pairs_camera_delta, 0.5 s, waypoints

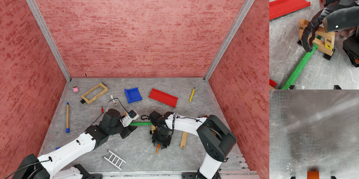R 142 336 850, -11 80 59, 92 30 -24, 39. L -8 191 778, 70 3 72, 52 66 -54, 42. Camera 885, 1 -64 -77

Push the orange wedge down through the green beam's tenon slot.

R: position x=+0 y=-2 z=-1 rotation rx=+0.2 ry=-0.3 rz=+0.1 grip=-39 | L: position x=+1 y=+0 z=-1 rotation rx=-0.5 ry=+0.0 rz=-0.1 grip=+1
